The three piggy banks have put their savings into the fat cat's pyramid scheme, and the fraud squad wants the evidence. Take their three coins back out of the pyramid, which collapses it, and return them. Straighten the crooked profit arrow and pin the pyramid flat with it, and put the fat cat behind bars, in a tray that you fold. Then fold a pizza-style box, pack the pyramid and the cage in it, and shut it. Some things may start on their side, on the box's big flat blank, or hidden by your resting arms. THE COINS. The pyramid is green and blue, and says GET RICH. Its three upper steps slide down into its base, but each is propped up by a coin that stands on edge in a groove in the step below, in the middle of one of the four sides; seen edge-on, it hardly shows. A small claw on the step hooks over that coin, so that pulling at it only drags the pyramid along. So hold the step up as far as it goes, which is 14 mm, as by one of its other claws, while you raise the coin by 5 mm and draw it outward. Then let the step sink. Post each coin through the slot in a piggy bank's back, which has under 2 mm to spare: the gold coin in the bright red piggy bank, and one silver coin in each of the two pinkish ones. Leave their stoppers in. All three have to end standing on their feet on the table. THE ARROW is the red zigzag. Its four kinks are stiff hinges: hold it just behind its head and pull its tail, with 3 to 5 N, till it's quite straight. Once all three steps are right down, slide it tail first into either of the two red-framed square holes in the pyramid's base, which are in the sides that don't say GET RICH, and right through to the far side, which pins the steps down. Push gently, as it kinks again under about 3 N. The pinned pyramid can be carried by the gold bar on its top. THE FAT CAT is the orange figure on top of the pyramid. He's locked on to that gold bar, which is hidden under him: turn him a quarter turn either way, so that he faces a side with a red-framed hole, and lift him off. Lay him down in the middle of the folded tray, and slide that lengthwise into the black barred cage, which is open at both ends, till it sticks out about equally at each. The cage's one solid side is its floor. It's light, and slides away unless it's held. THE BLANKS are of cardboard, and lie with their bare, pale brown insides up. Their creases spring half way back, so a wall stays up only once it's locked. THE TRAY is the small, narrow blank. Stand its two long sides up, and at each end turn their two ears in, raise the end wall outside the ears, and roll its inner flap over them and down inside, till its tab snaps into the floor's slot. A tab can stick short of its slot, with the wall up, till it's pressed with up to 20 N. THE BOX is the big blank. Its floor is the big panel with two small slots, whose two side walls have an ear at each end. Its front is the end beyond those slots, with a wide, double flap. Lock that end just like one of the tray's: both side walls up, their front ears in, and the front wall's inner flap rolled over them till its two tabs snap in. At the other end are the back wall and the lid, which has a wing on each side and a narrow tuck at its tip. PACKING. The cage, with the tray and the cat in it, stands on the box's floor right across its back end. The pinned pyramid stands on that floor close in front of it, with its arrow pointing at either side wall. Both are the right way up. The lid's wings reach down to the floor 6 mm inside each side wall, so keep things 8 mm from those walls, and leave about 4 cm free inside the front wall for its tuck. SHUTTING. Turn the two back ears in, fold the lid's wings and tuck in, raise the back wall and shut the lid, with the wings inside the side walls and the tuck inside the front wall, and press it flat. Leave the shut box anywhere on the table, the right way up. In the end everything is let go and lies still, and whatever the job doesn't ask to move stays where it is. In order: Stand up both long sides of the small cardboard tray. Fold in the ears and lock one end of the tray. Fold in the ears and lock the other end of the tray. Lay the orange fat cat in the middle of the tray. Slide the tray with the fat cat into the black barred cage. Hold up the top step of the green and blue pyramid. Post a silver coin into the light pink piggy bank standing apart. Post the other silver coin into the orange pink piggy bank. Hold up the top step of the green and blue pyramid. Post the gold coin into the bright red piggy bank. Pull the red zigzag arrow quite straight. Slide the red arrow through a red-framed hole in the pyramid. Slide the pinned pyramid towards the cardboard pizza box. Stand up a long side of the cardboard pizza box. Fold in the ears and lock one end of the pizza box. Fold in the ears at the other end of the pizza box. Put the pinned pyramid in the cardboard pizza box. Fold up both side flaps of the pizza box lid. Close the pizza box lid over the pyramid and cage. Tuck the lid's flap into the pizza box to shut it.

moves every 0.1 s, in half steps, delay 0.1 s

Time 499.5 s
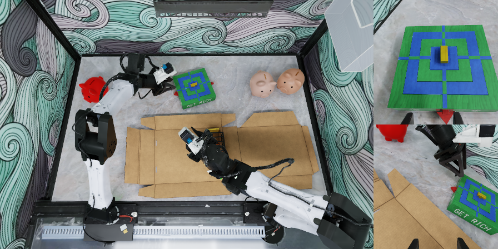C569 R500679308449542575566463566033 L487701377576558529534502406034

R539542381506486432500 L579502517495504494500
R540544385507486434500 L566494522
R538550389508488435500 L549488518
R538552392511488436500 L538488513
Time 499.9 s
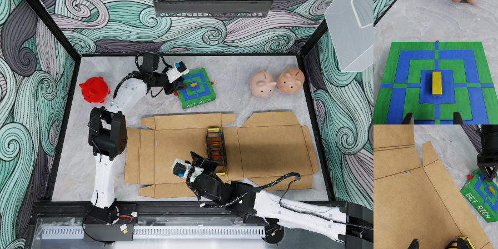C569 R500685286453556568540445573033 L498702380577558527533500405034

R537552395512488440500 L525492506
R540558395513490442500 L518494504
R542560401514490443500 L513496500
R542556404517490446500 L513494500
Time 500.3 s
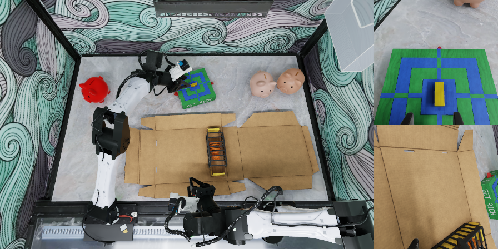C569 R501694265460565564512434574033 L499702380577558527533499406034

R540562444515498461500 L514494502
R537568479512502473500 L514494502
R531564514511508484500 L516494501
R525562526509508493500 L516494501
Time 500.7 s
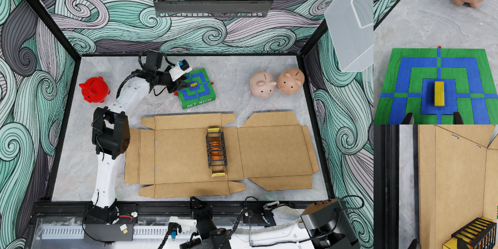C569 R503704255467569564496431572033 L499702380577558527534499406034

R518548524508506497500 L514492502
R513534523507506499500 L514492502
R508514519506506501500 L514492502
R511506517507504499500 L516492501
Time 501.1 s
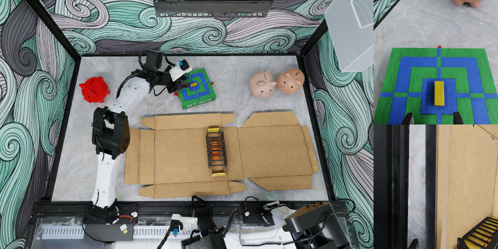C569 R504712256469569565497431572033 L499702380577558527534499406034

R516502518508504497500 L514492502
R519502518508504494500 L513492500
R520502520508504494500 L513494500
R522502518508504494500 L513494500
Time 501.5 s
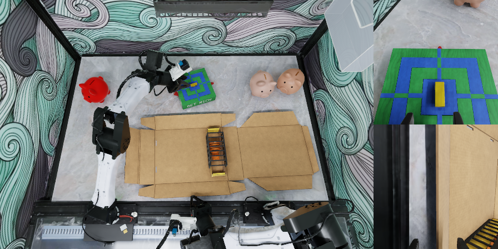C569 R503712256468569565498431572033 L499702380577558527534499406034

R522502518509504493500 L513494500
R522502518509504493500 L513492500
R522502518509504493500 L513492500
R522502518508504491500 L513492500
R522502518508504491500 L513492500
R522502518508504491500 L513494500
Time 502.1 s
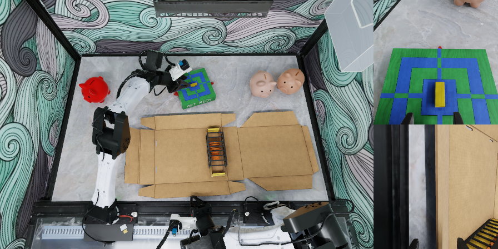C569 R503712256467569565498431572033 L499702381577558527534499406034

R522502518508504491500 L512494499
R522502518508504491500 L510496497
R521502517507504492500 L509496498
R517504512505502494500 L509496498
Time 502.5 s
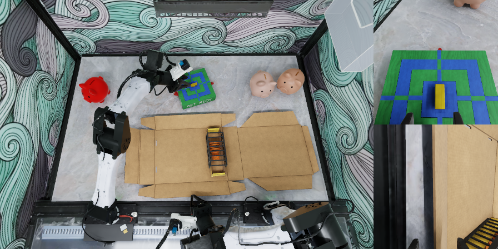C569 R504711258469568566498430571033 L500702381577558527533499406034

R513502507 L509496498
R508502504 L509496498
R505500504 L509496498
R505500504 L507494499
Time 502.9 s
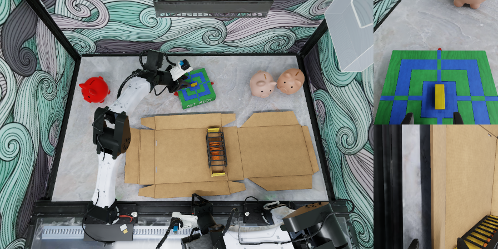C569 R505712258470568567498429571033 L500702381577558527533499406034

R505500504 L506494498
R505500504 L503494498
R505500504 L502496499
R505500504 L503496498
R504500502 L503494498
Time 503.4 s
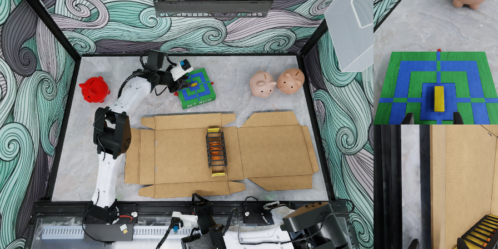C569 R505712258470568567497429571033 L500702381577558527533499406034

L502496499
L502494499
L503496498
R499508506 L511496504505502496500
R500518510 L519496511509502495500
R498522517 L526508510509502495500
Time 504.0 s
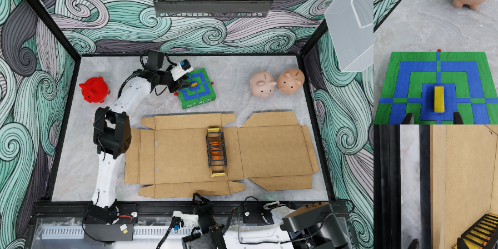C569 R506713260472568568497429570033 L501702381577557527533500406034

R494522518 L529516508505502496500
R487518515 L525520506
R486512508 L518512506
R484510502498496504500 L511506507
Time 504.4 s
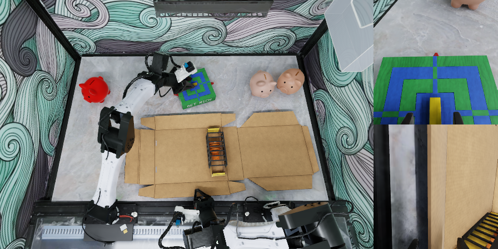C569 R507715263473567569497428569033 L505706381578557526531500405034

R486508498498496504500 L509502508503500500500
R489510499 L509504508
R490510500 L509510505500500500500
R490508500 L506512501
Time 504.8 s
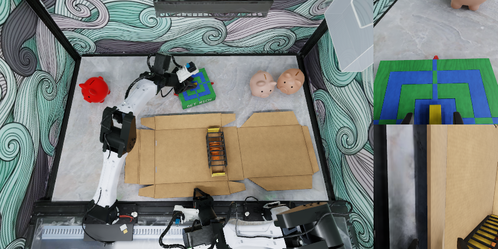C569 R507716264472567569496428569033 L507707381579556525531500405034

R490506497 L506512501
R492504496 L505508504
R494506495 L505504504
R494506495 L502500506
